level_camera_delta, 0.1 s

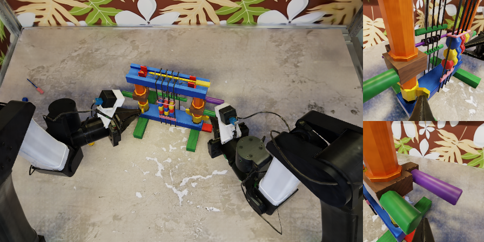R 76 660 361, -40 20 90, 91 -2 41, 0. L -125 651 375, 84 20 50, 51 -2 -86, 0. Camera 720, -1 88 48, 100 1 0

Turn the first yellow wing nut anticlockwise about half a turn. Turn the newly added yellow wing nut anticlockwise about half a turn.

R486489498501483502500 L505496503502492501500
